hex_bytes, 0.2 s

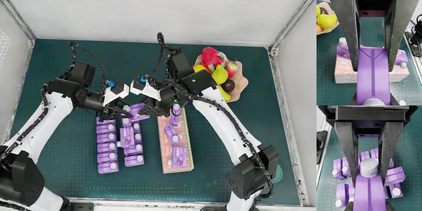R -42 678 281, -79 60 -13, 2 24 97, 29. L -82 696 277, 90 41 -12, -2 -24 -97, 29. Camera 907, 1 92 39, 100 -2 0

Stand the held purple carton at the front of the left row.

8008008008008008006187FA8007F4800800800BCD
